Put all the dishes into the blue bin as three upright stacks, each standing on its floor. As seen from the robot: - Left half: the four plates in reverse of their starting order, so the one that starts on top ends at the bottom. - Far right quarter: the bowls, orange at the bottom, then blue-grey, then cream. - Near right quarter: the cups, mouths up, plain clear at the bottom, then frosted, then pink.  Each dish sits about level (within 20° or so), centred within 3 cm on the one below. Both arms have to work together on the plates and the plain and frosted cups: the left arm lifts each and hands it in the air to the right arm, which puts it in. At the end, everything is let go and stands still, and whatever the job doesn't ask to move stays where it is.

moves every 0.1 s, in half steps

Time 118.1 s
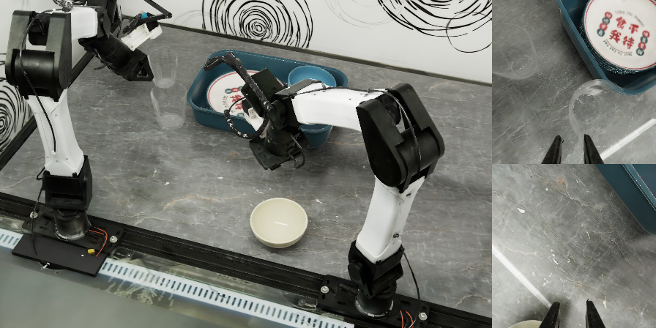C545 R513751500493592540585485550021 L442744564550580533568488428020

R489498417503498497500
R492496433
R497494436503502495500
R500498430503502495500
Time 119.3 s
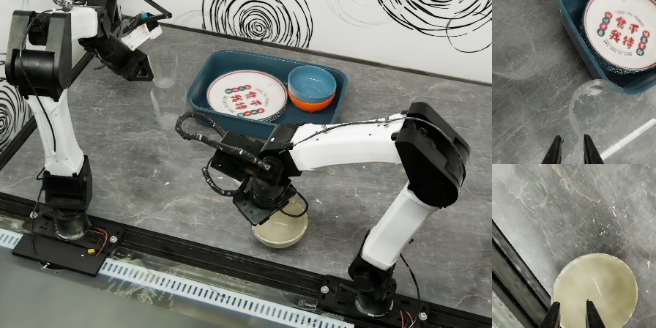C545 R505753468492591540577481561021 L442744564550580533568488428020

R514496480503508497500
R513496483503506497500
R513496481505504496500
R511498482504504494500
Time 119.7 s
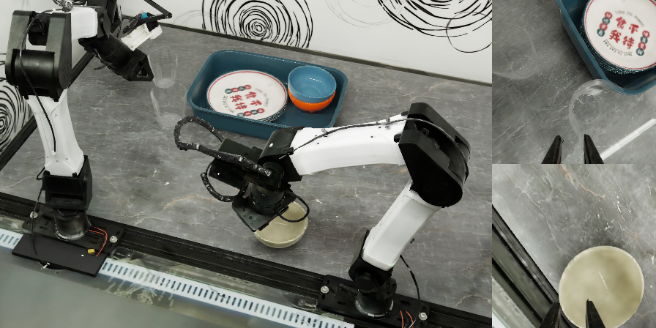C545 R505753465492591540577480561021 L442744564550580533568488428020

R511498483504504494500
R511498483503504495500
R513498487503504495500
R515498493503506495500
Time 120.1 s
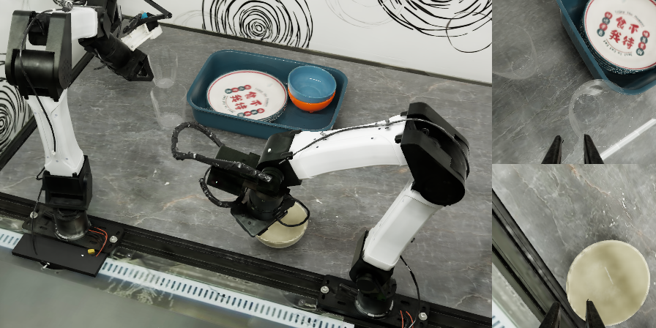C545 R504753463492591540576480562021 L442744564550580533568488428020

R516498497503506495500
R515496499504506494500
R513496500504504494500
R513496500504504494500
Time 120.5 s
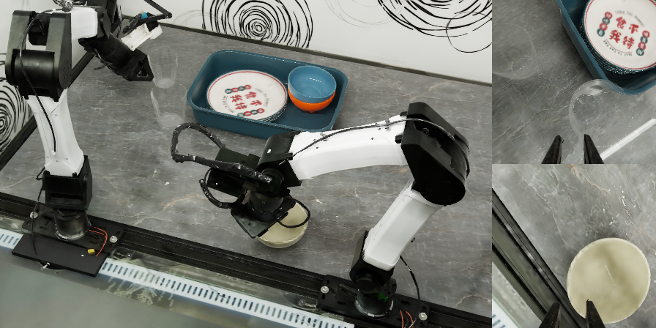C545 R505753462492591540577480561021 L442744564550580533568488428020

R513496502503504495500
R511496501
R507496502
R503496501
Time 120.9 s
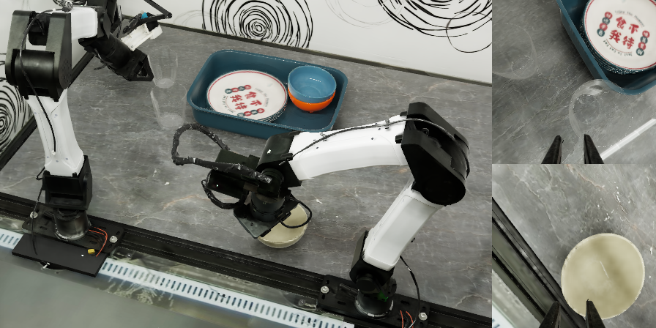C545 R506753462495591541577477560021 L442744564550580533568488428020

R498496501
R496496501
R496496501
R496496501
R496496501
R496496501
R496496501
R496496501
R496498499
hold
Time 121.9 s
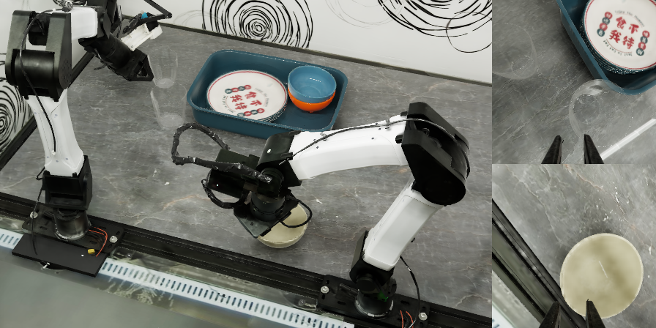C545 R506752462495591541577477559021 L442744564550580533568488428020

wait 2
R491524499506500498500
R485548499511500494500
R487564504510500492500
R498572511508502491500
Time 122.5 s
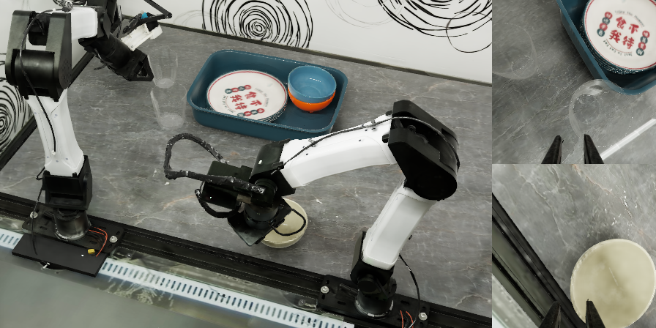C545 R504757462496590544575474560021 L442744564550580533568488428020

R502560518507504496500
R501550521504504499500
R503538516
R508528512
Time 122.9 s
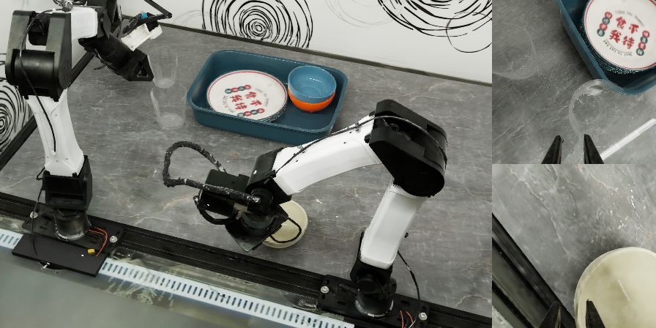C545 R502762464496589545577474559021 L442744564550580533568488428020

R510522505
R514522504502500493500
R516522503502500493495
R518522502501500491495
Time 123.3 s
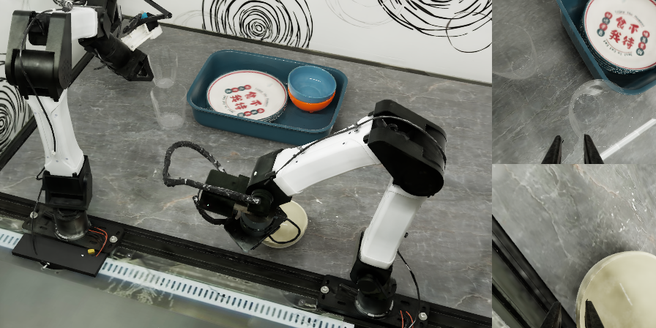C545 R502763464495589546576474559018 L442744564550580533568488428020

R515518501499500492492
R509510501501500496493
R504504501499500498494
R503502501500500500495
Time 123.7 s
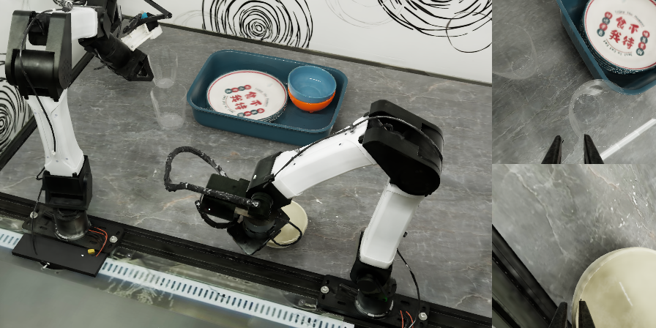C545 R504765465498589546576472559007 L442744564550580533568488428020

R500500500500500500495
R499500498500500500495
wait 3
R499484498500500500506
R499466498
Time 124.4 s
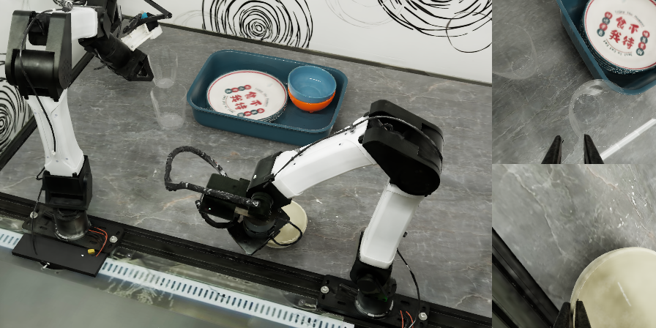C545 R504765465498589546576471559004 L442744564550580533568488428020

R499420498
R493374498
R496354527501504508500
R511362551503506508500
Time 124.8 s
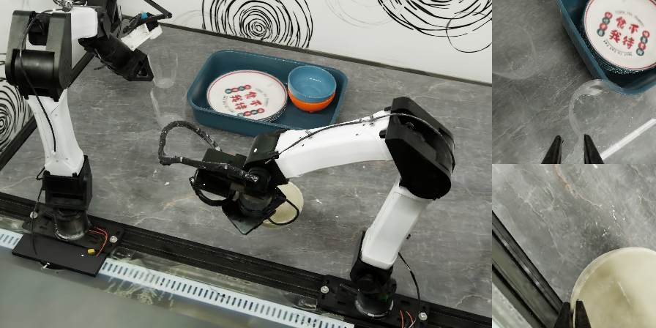C545 R501749467495588547578474557004 L442744564550580533568488428020

R535414571500508500500
R538454576499506498500
R528474575498502501500
R509476556
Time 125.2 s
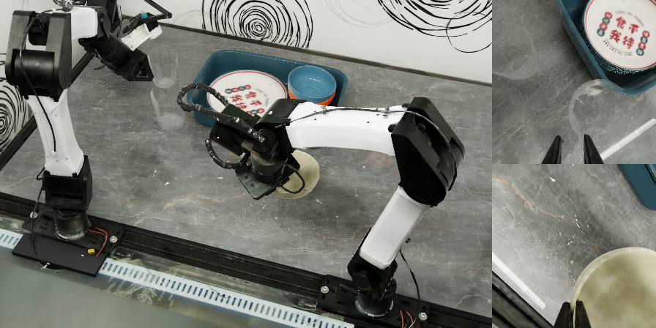C545 R510743480502589546582472550004 L442744564550580533568488428020

R494472563503496509500
R487470574506496513500
R488468590508500516500
R486468577507500515500
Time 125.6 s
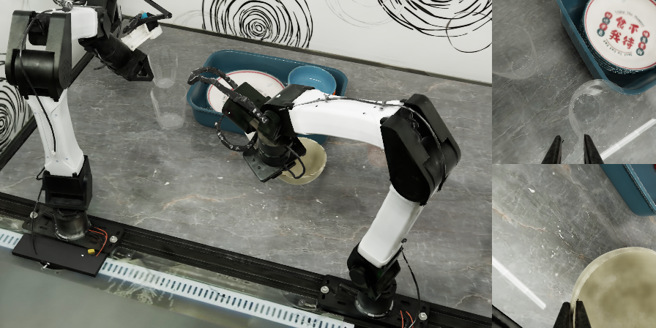C545 R513743490503589545584473547004 L442744564550580533568488428020

R482466578510498516500
R483464582510498516500
R486462596510500518500
R488462582511500515500
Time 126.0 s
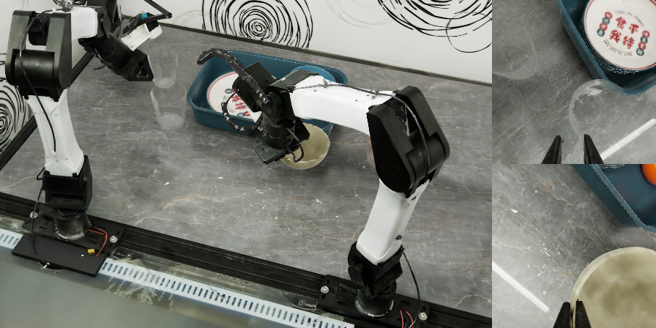C545 R515742501503589545587475543004 L442744564550580533568488428020

R484462584512498517500
R487462587512500517500
R488460601512502517500
R487460587514502516500
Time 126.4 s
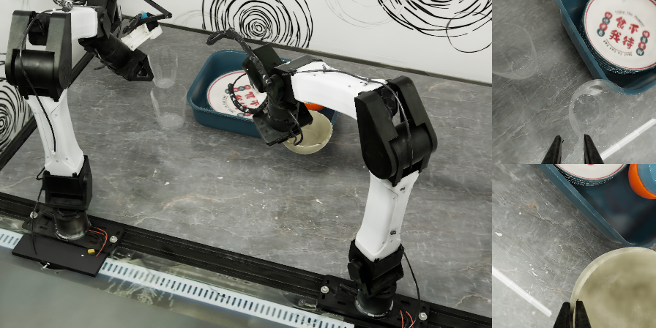C545 R517742512502589545589478539004 L442744564550580533568488428020

R487460587516500516500
R488458589514500516500
R491458604514502516500
R490458590516502516500
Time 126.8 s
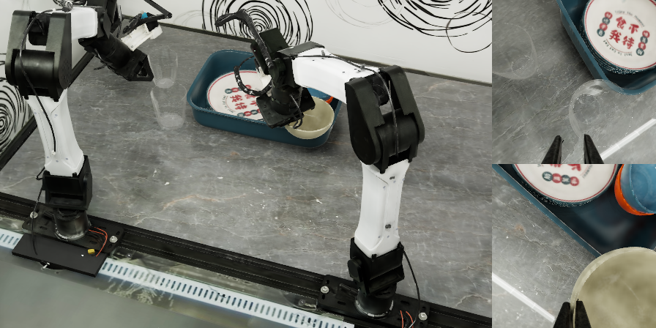C545 R519741524502589545591480536004 L442744564550580533568488428020

R492458587515502514500
R492456589515500514500
R494454606516502516500
R497460585513502514500
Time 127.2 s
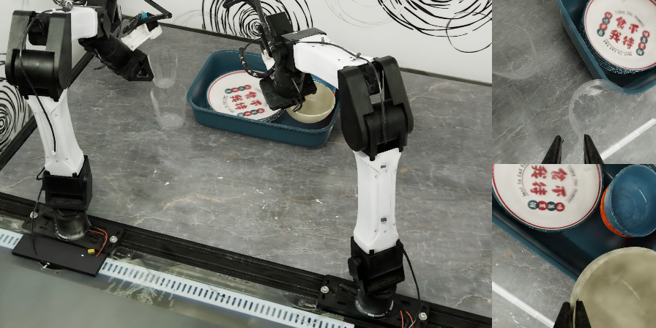C545 R521740536500588547593483532004 L442744564550580533568488428020

R499462583513502513500
R497460585513502513500
R499456602513504514500
R496458582513502513500
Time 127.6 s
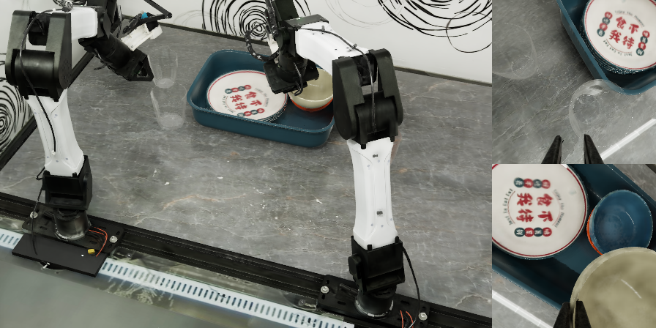C545 R523739548500587549595485527004 L442744564550580533568488428020

R504460579512502511500
R504462579510502511500
R502458594513504513500
R501462578512502511500
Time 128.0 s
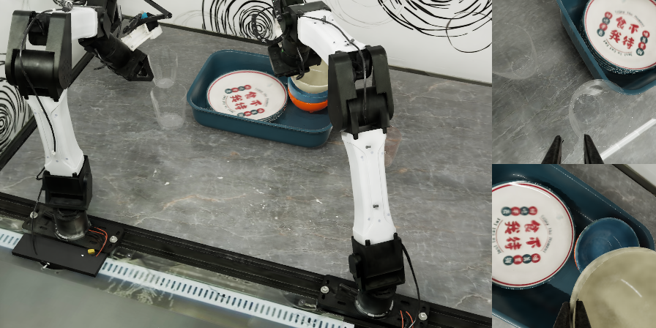C545 R525738561499586551597487523004 L442744564550580533568488428020

R503472566508502510500
R500476557506502511500
R496478558508502510500
R498480551508502510500
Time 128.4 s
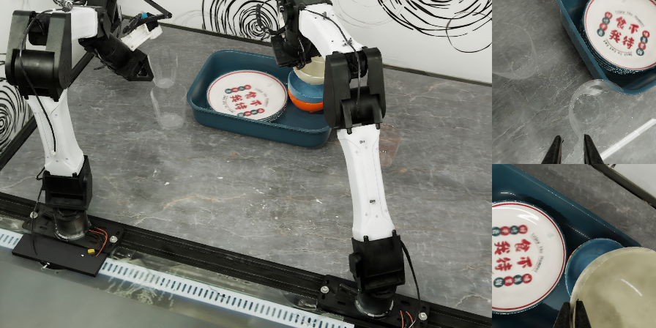C545 R526739569499586550597489520004 L442744564550580533568488428020

R499478540505502509500
R495480529505500509500
R494482519505500509500
R492486509504500507500
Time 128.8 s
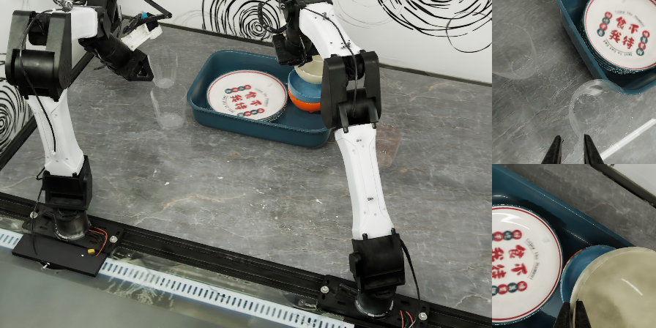C545 R527741572500587548597490520004 L442744564550580533568488428020

R491488511504500507500
R490492514506500506500
R491494516504500507500
R491488516507500508500
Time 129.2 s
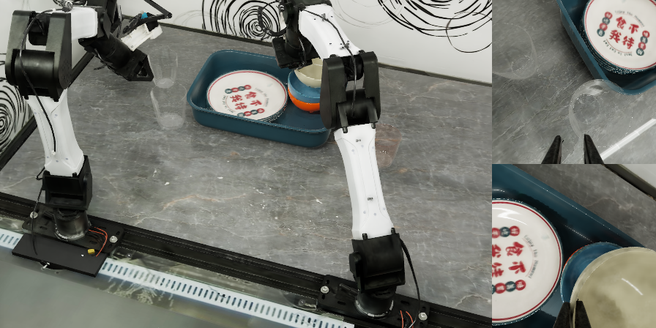C545 R527743572500589546597490520004 L442744564550580533568488428020

R491482516509500508500
R491474516510500509500
R491472516511500509500
R491472516511500509500
R491472516511500507500
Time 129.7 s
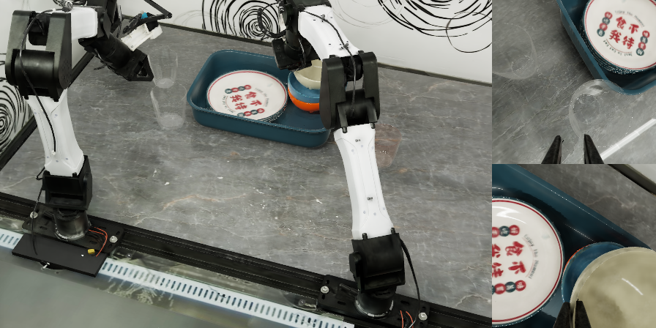C545 R527744572499589546598490520004 L442744564550580533568488428020

R492472515511500507500
R494474513508500506500
R496476512508500504500
R499478509507500502500
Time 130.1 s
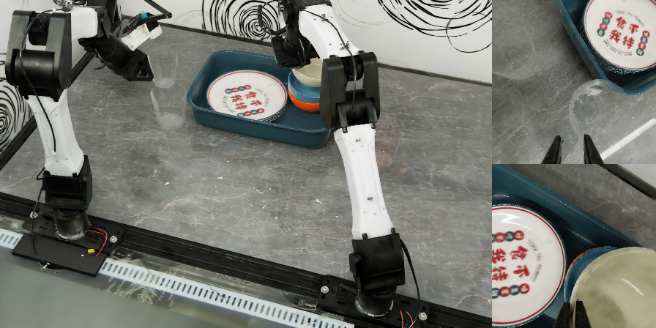C545 R526742573497588548598492520004 L442744564550580533568488428020

R500484506
R501492502
R500494500
R500494500
R500494500
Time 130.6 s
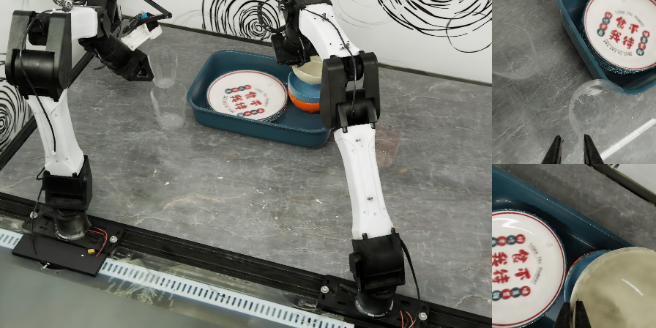C545 R526741574497587549598492520004 L442744564550580533568488428020

R500496500
hold
hold
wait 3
R501520497496500499500 L512522511
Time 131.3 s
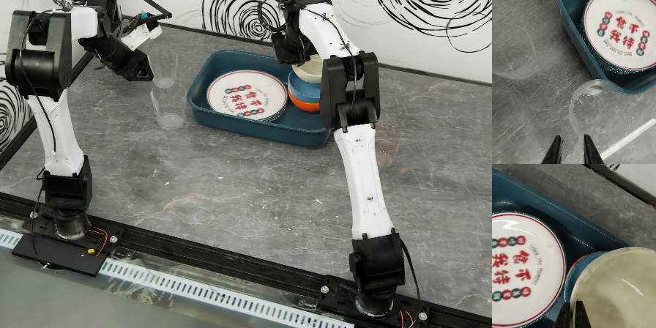C545 R526741574497587550598492520004 L442744564550580534568488428020

R501542497491500499500 L525542523
R501556497489500499500 L529556530
R501570497487500498500 L530560528
R501578497485500499500 L524548526
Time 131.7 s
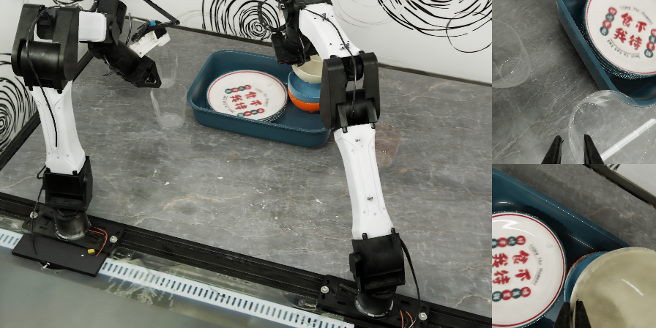C545 R526742574497587549598492520004 L446752567550580531567486428020

R501584497485500499500 L519536525
R501574496487500498500 L513522519504496501500
R501560496489500499500 L506516511
R499548498491498499500 L502510506
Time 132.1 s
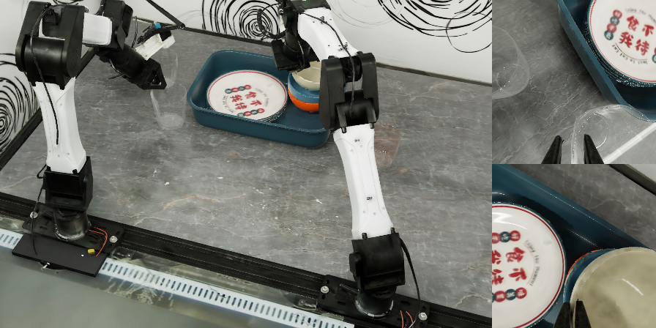C545 R526746574498588547598492520004 L448754570550580533568487428020

R499544498492498501500 L501510504
R499544498491498499514 L500512500499498503495
R499544498491500499513 L500512500499498503495
R501542496491500499508 L499512498499498503492
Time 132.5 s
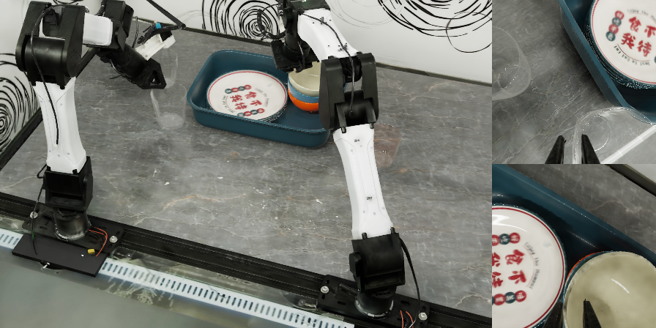C545 R526747575497588547598492520016 L448755570550580534569488428014

R502538493491500499500 L500508500499500503493
R501526491494500500500 L500504500501500502494
R501514491 L499500503500500500495
R500508494 L499498503500500500495
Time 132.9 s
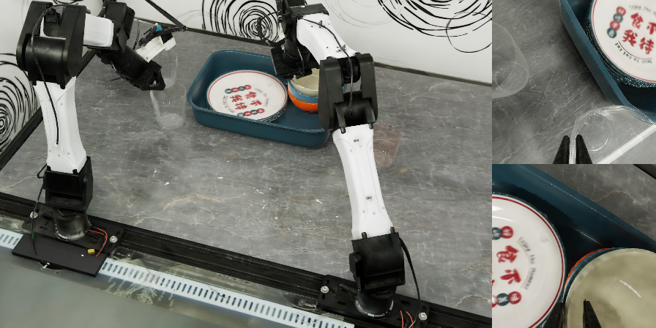C545 R526752574498590544598492520016 L448756570549580533569488428006

L499498503500500500495
R500496500 L499498503500500500495
R501478489 L499498503500500500506
R500462481
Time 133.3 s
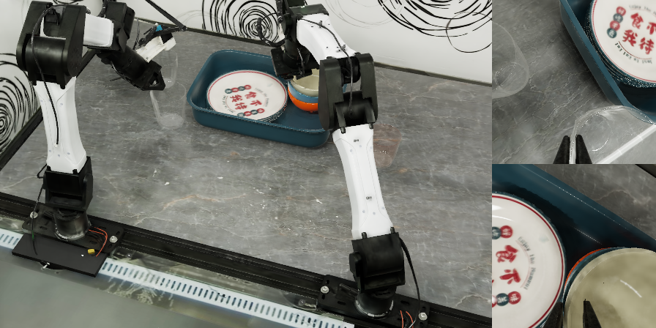C545 R526752574498590544598492520016 L448756570549580533569488428006

R499442460503488501500
R497420440505476503500
R494408445510474503500
R487396449519470506500
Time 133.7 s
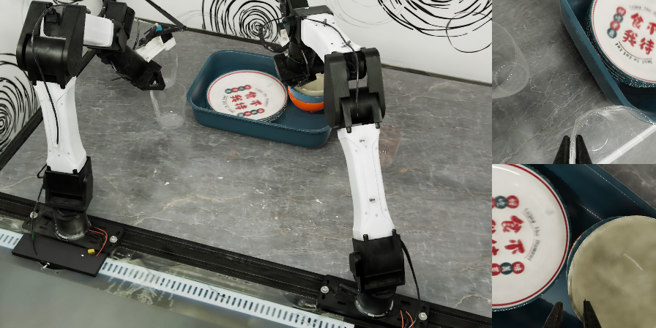C545 R527749565495591540596493527016 L448756570549580533569488428006

R480408441519466506500
R478430427515464506500
R476434428516462505500 L501484497500504500500
R474432429519460506500 L501470497500508500500
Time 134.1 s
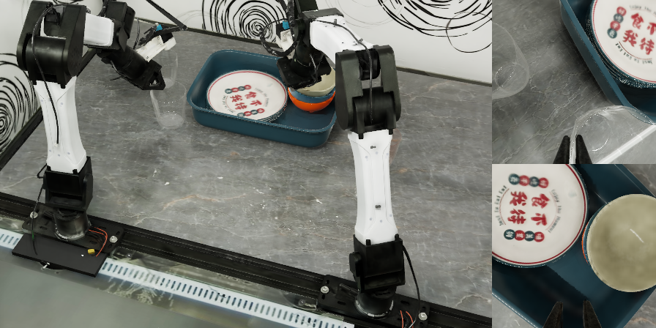C545 R527743553488590541591493541016 L448755570549581533568487428006

R471432427520460508500 L502458499502510499500
R469430426520458508500 L504434499502520499500
R467432427520458508500 L504416492501528497500
R465438423517458507500 L504400488501536496500
